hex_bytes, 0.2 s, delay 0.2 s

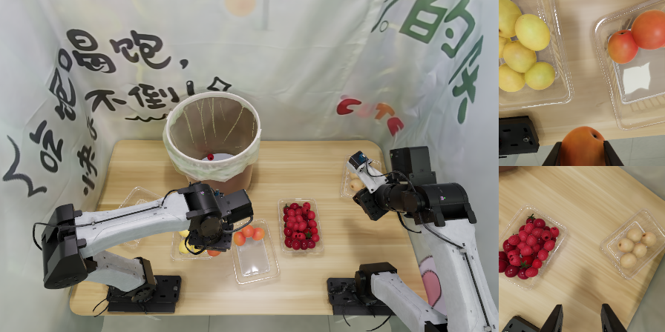R 292 654 337, -17 86 48, 83 -14 55, 34. L -85 766 245, 1 100 -1, 99 -1 -11, 34. Camera 898, 1 84 54, 100 -1 0

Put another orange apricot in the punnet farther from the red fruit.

800800800800800800A2F8B66C882C7F6805630B18
